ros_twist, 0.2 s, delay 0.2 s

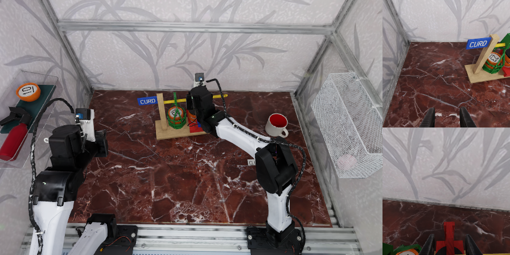R 516 -7 250, 94 15 -30, 15 -99 -3, 35. L 246 302 334, 87 0 -49, 0 -100 0, 27. Camera -146 6 945, 57 0 -82, 2 -100 1

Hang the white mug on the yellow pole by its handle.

right_twist: {linear: {x: -0.120, y: -0.036, z: 0.063}, angular: {x: -0.01, y: 0.01, z: -0.01}}
right_gripper: {position: 0.077}
left_twist: {linear: {x: 0.000, y: 0.000, z: 0.000}, angular: {x: 0.00, y: 0.00, z: 0.00}}
left_gripper: {position: 0.028}
